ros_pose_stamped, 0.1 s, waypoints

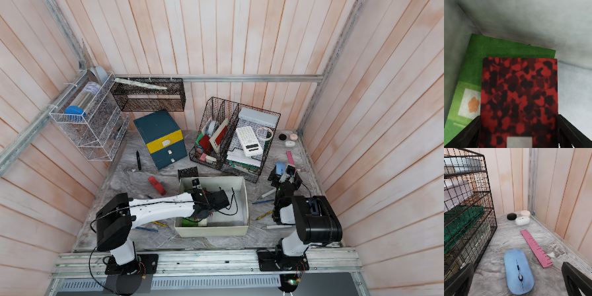R 357 -371 122, 93 -35 -10, -35 -93 -5, 97. L 214 34 78, 47 14 -87, 26 -96 -1, 80. Camera -120 -55 886, 63 -1 -77, -2 -100 0
right_pose: {position: {x: 0.3570, y: -0.3706, z: 0.1220}, orientation: {x: 0.726, y: -0.150, z: 0.663, w: 0.103}}
right_gripper: {position: 0.0970}
left_pose: {position: {x: 0.2136, y: 0.0338, z: 0.0778}, orientation: {x: -0.959, y: -0.128, z: -0.251, w: 0.037}}
left_gripper: {position: 0.0800}

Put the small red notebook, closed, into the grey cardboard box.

right_pose: {position: {x: 0.3570, y: -0.3706, z: 0.1221}, orientation: {x: 0.726, y: -0.150, z: 0.663, w: 0.103}}
left_pose: {position: {x: 0.2176, y: 0.0349, z: 0.0824}, orientation: {x: -0.957, y: -0.128, z: -0.257, w: 0.036}}
left_gripper: {position: 0.0908}
